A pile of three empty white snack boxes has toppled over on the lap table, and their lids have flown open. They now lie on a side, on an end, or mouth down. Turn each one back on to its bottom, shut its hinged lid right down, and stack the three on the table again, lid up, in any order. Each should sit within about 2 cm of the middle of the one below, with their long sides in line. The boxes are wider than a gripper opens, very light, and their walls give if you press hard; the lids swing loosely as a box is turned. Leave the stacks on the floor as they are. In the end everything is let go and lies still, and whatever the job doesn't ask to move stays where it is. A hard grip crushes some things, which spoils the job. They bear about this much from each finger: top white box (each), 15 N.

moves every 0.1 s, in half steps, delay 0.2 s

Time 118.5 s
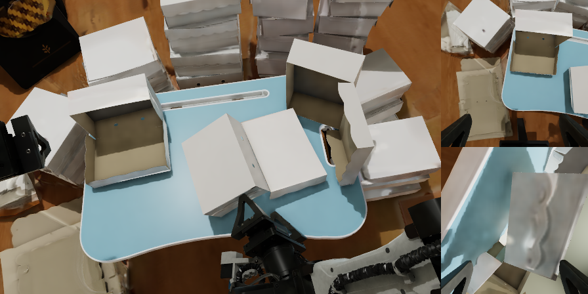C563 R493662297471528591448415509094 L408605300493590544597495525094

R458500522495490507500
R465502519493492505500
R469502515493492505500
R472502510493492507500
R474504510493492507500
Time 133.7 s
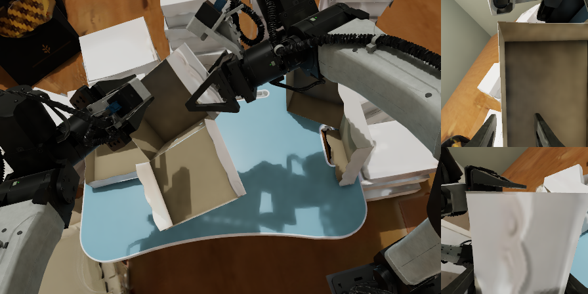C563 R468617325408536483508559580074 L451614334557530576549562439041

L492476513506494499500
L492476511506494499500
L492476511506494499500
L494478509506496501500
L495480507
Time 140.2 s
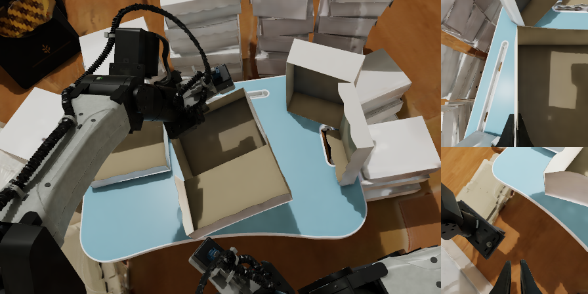C563 R478644255443576530563518575010 L473645340543583534531522408003

R561532552539542512500 L518562464456496511500
R562526554539538512500 L516560464458496512500
R545512550532530513500 L508546463464496509500
R539502551532526513500 L502540464471496506500
R535496550532522513500 L497536467477496504500
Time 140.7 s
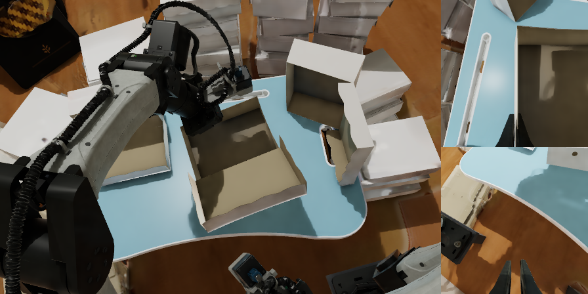C563 R489654258451571551577507563010 L479655340537591518529506405003

R535496548533518511500 L499536469479496503500
R533496546531514509500 L499538469481496503500
R528492543531512509500 L499540467481496503500
R524492540529510509500 L499540467481496503500
R524492538529508509500 L499544467479496503500
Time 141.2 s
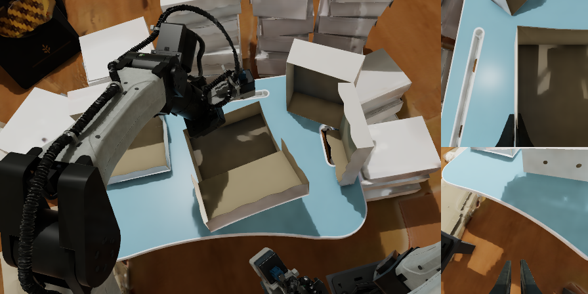C563 R494655261454566559582506557010 L479657340536592516530505405003

R524490538529506507500 L499548467479498503500
R523490536529506507500 L499548465479498503500
R515488533527504506500 L499542467482498501500
R511486530525502506500 L499536467484498501500
R508484528523500506500 L499534465484498501500
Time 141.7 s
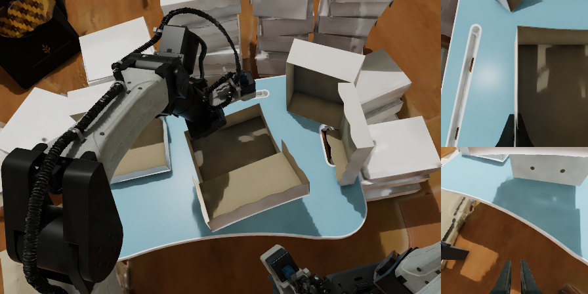C563 R497656264456563564585504553010 L479659340536592515530503405003

R508484526523498506500 L499534465484498501500
R506486525524498504500 L499532465484498501500
R506486525524498504500 L499530467484498501500
R505486521519498505500 L498524471486498502500
R502486514515498504500 L499516478488498500500
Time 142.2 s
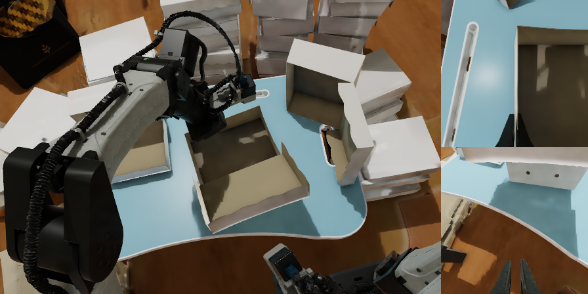C563 R498656265457561567585503553010 L479661339536592514530502405003

R498488510511498506500 L499510482490498500500
R497492506506500503500 L500506488494498501500
R498496502 L500504490
L499502492
L499502496
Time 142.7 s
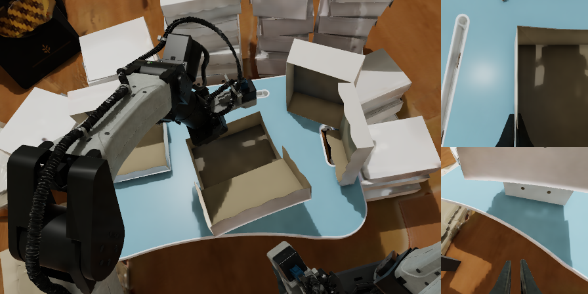C563 R498654267455555571585501553010 L479663337535593511531499405003

hold
hold
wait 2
R490506527 L500506500504500499500
R483510556500500500500 L500512500507500497500
R477512567 L500514502511500498500
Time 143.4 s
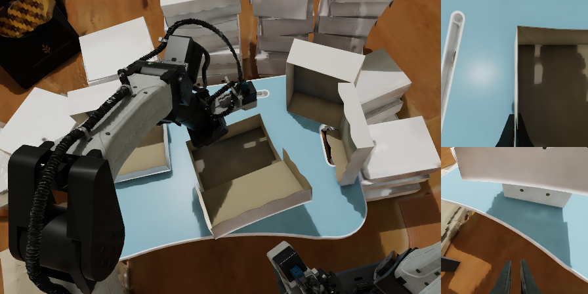C563 R498654268455554571585499553010 L479664336535593509532497405003

R464520561501492504500 L504498515515500496500
R449528553501486504500 L505486521515500496500
R449528541501486506500 L505486521513500496500
R443490529496482510500 L505486521513502496500
R435452524496482514500 L505486521513502496500
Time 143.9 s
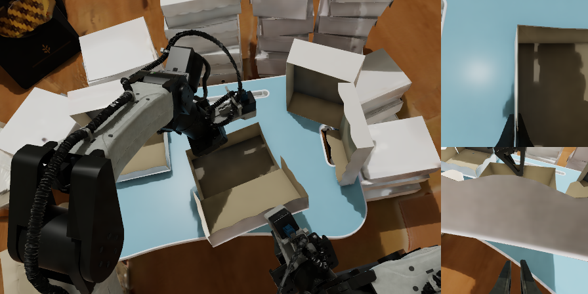C563 R500661286464554576588494546010 L478668333534594507532495405003

R439422529496484515500 L505486521513500496534
R445408528496484514500 L505486519512500498534
R445414514496484514500 L504484515511502498518
R446416522496484514500 L501484508506500499500
R450424533496484510500 L500486502
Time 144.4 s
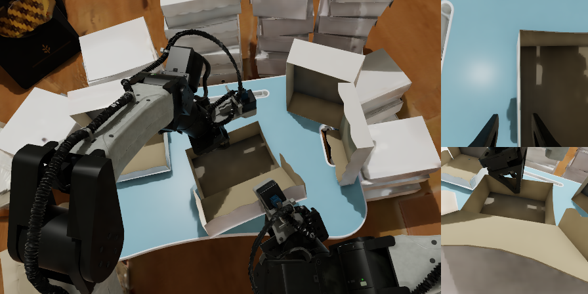C563 R495652293462554575588495548010 L478668335535593511532499405036

R457434532496488510500 L500486500
R448434532496484514500 L488460498
R441440537496482514500 L477432494
R442442546496486515500 L471418493
R433446554497484518500 L463414516
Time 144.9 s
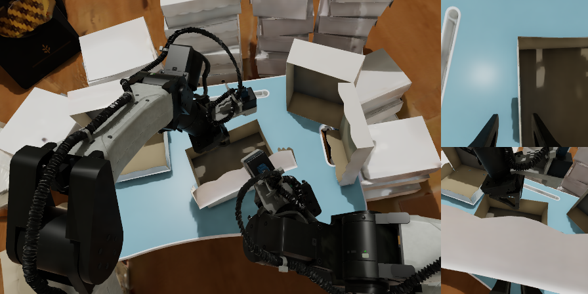C563 R493646302465558573587492548010 L478665336536593512532500405036

R424450559497482520500 L456422538
R427452555499482522500 L460442538
R423460553501482522500 L461470540490504500500
R425462549504482525500 L466504537481504503500
R427466551504482525500 L468516537477504502500
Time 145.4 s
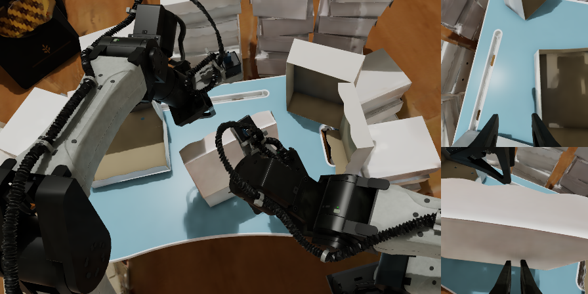C563 R490647313469565569587491548010 L473645345536590522533510406036

R432460544506484527500 L471518528479504503500
R431458540508484528500 L481518507482504501500
R434458536510486528500 L487524490484502501500
R438462535510486528500 L492530485484502499500
R442460531510488528500 L493530491486502500500
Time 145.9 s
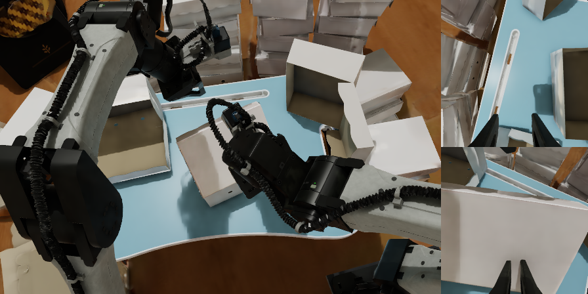C563 R487652319469568566586491550010 L469643352535592519531507405036

R443458529510488528500 L493530493486502500500
R445458528510488526500 L493528493486502500500
R447460528510490524500 L493524495490500500500
R447460528510490524500 L494516497494500499500
R447456528510490526500 L496504499
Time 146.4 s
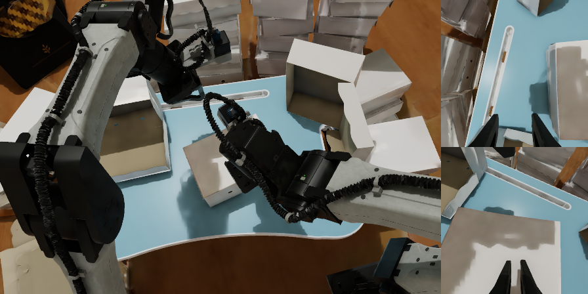C563 R485655321468569565586492551010 L469646351535593513531502405036

R449450526512490526500
R450446524512490526500
R450444520512490526500
R452444521512490526500
R452446521512490526500
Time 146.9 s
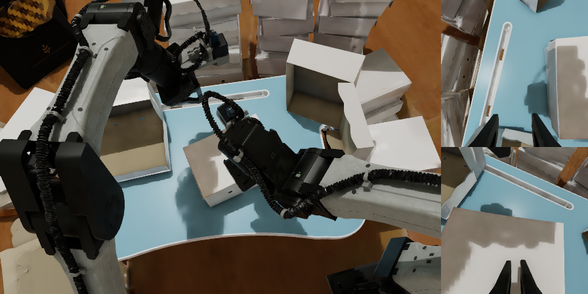C563 R485656322468570564586493551010 L468646351536592513531501405036

R452446521512490526500
R457450517512492524500
R465460515511494518500
R478472511508496513500
R487482508505498509500
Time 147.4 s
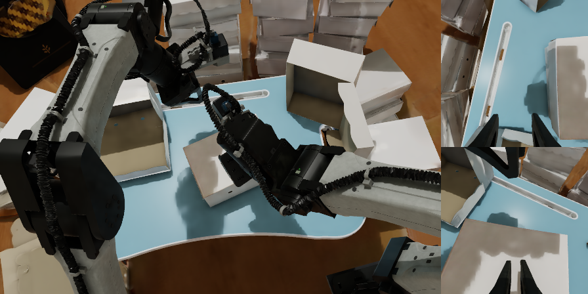C563 R480652324461565565584497554010 L468647351536592512531501405036

R493488505503500505500
R498494502
hold
hold
hold
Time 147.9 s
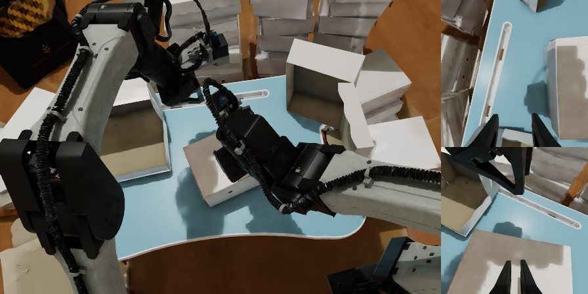C563 R478649325457562566584500555010 L468647351536593512531501405036

R516500513502516498500
R530500527504532499500
R544500539504546499508
R552502545504556499508
R558502546505560497508
R564506544505562497500
